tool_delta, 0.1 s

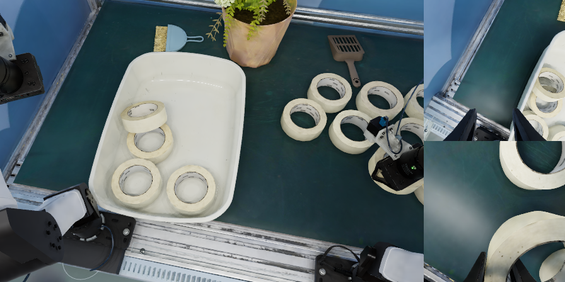R 385 664 274, -13 97 20, 89 3 46, 23. L -356 484 380, -14 87 47, 95 -1 31, 42. Camera 746, 0 88 47, 100 0 0

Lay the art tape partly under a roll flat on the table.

R507501500500507497477 L500500500500500500499
